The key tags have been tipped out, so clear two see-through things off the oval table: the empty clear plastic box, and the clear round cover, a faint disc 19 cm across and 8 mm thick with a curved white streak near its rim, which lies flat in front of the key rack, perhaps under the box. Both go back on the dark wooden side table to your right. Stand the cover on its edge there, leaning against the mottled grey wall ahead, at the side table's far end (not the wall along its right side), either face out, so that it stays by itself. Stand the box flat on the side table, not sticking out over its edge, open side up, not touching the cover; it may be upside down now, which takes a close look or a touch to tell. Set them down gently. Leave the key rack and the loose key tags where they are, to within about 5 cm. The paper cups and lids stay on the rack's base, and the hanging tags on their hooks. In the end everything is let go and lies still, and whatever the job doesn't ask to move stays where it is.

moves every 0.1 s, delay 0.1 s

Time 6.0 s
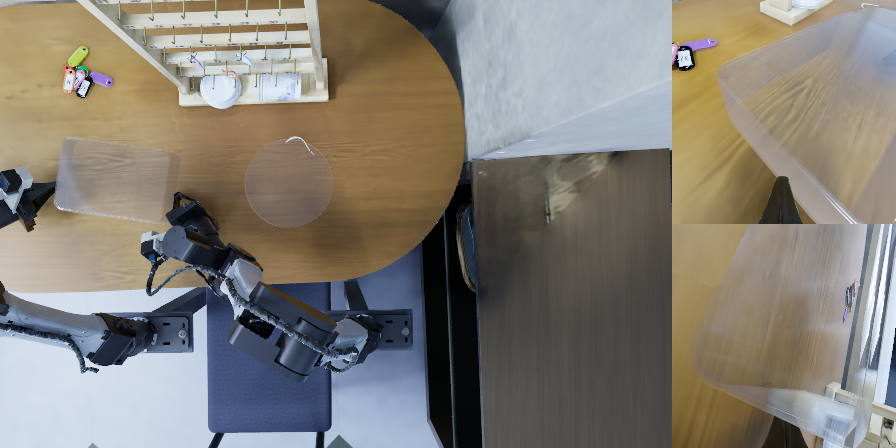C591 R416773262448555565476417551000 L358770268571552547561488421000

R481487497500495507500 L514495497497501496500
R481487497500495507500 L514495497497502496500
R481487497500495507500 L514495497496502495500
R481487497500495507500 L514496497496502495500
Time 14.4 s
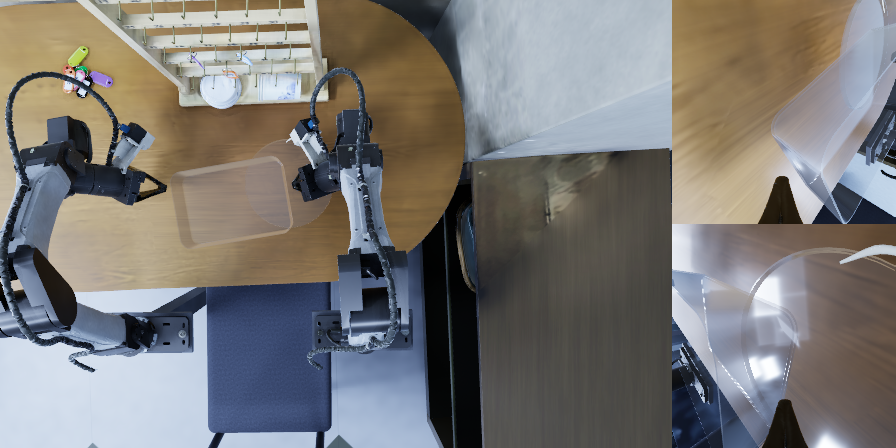C591 R476767265433574489569567528000 L411767265567574491570434474000

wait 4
R501484499 L493485499
R501468498 L486470498
R501455495502502496514 L474453497509500500500
R501448492503504491508 L467443492519501501500
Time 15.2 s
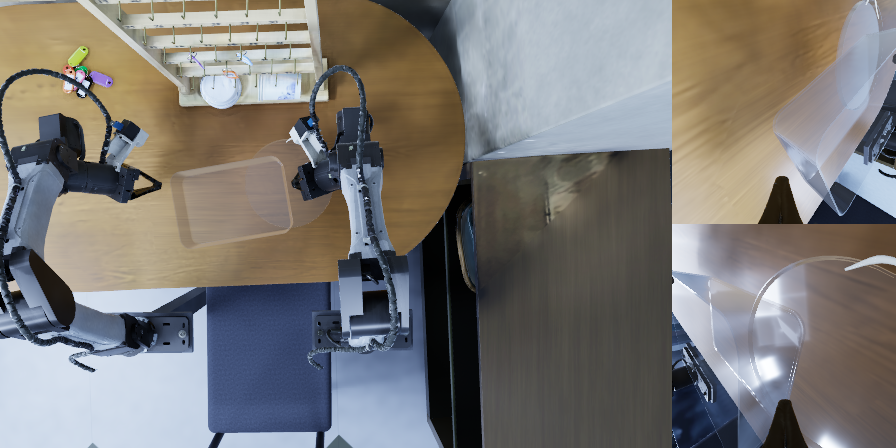C591 R476762266433574490569566529001 L408764266567574493570434473000

R500465488504508479518 L465443486530503501500
R498483486505512468511 L467446487537505502500
R498498487505516461523 L476460488535506501500
R503506491507520457515 L484471489530507500500
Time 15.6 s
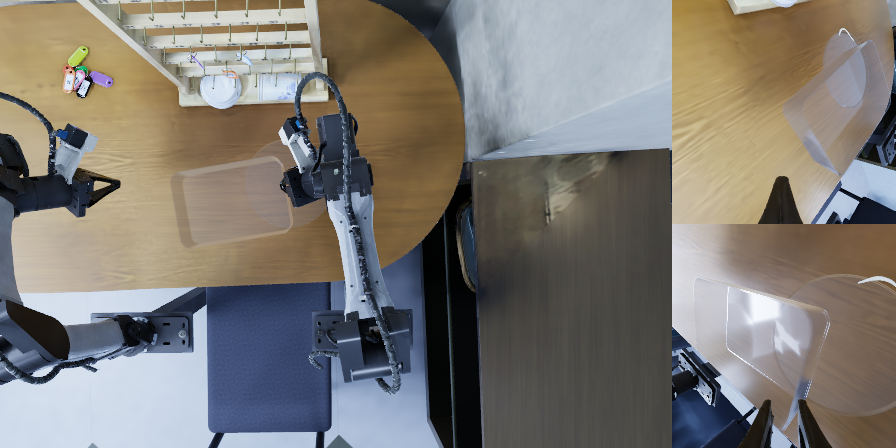C591 R473748264446584500580551532024 L394747266565574518573447457000

R510510497508521460516 L496483493519506499500
R514509502509521464509 L503489496512505498500
R516507507508517475505 L508492497506504498500
R515505508506513484500 L507494497504503498500
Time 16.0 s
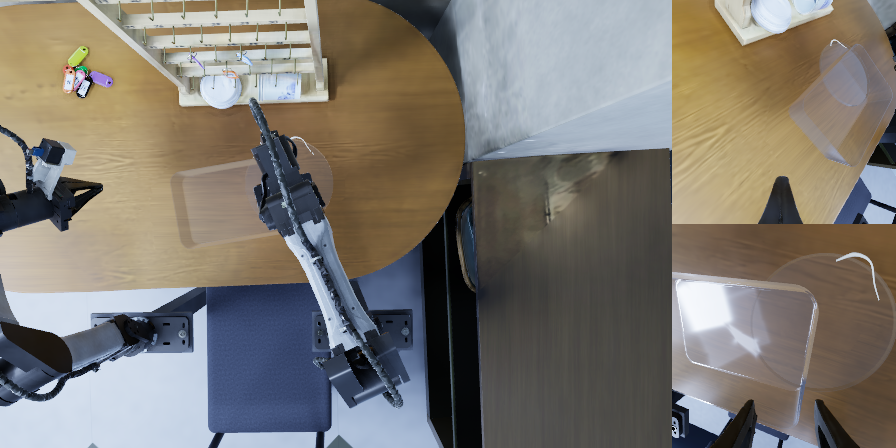C591 R470749259478597509595519525043 L390743264566570528571456445000

R512510509505509491500 L506494496503502498500
R508517507504506494500 L506494496
R505527505503505496500 L505495496
R504536504502504496500 L504496497
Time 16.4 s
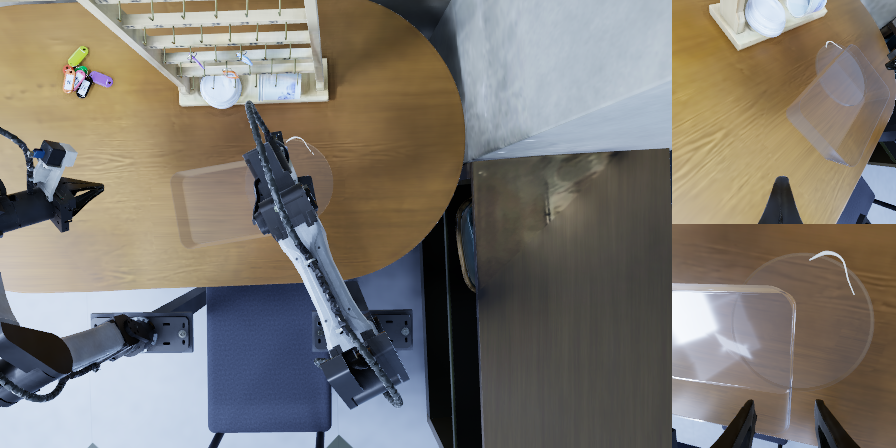C591 R472752260487598512598511518043 L391742264567568529569457442000

R502536505502503497500 L502498498
R500535507503502497500
R499527507503502497500
R500520507503502497500
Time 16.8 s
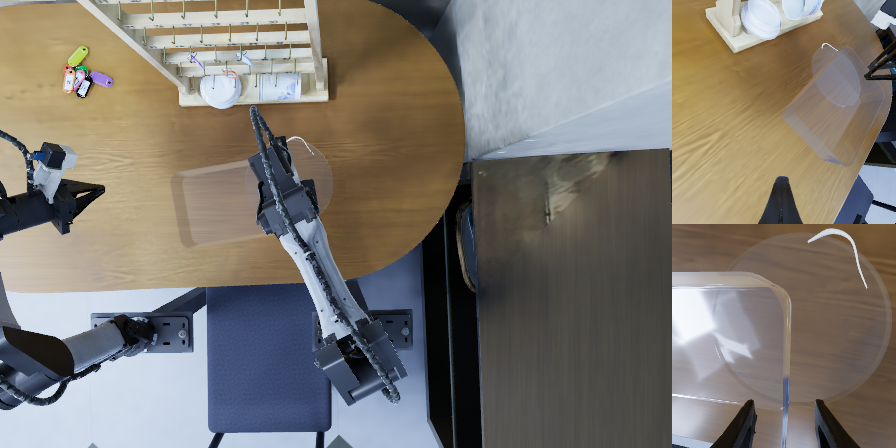C591 R473760259488599511598510517043 L392741263568567529569456442000

R500513506503502497500
R502511504503502497500
R503511502502502497460
R504511501501502496460
